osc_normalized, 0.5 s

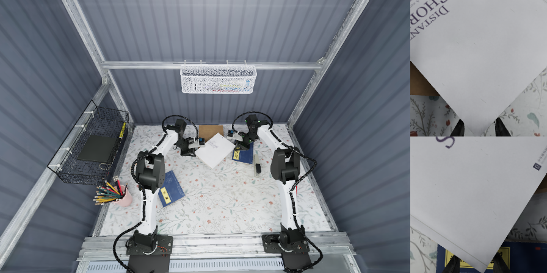R 495 -137 76, 8 51 -86, 98 -21 -4, 30. L 447 115 88, 4 -50 -86, -100 -3 -3, 30. Camera -98 55 913, 63 -1 -78, -1 -100 0

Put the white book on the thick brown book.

[0.017, 0.045, -0.103, 0.010, -0.017, 0.054, 0.39, -0.005, -0.005, -0.108, -0.041, -0.031, 0.037, 0.40]
